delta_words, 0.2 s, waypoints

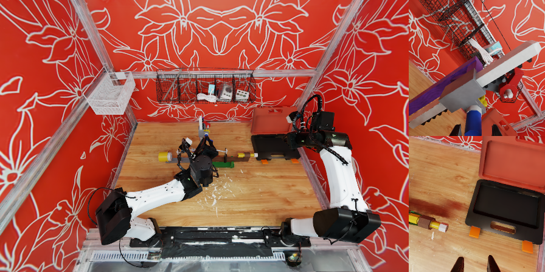R 374 591 490, -19 73 66, 96 0 28, 20. L -3 566 459, 0 -1 100, 60 -80 -1, 28. Camera 881, -1 76 65, 100 1 0

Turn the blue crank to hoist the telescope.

R open 1 L right 4 down 8 away 10 tipleft 1 close 1
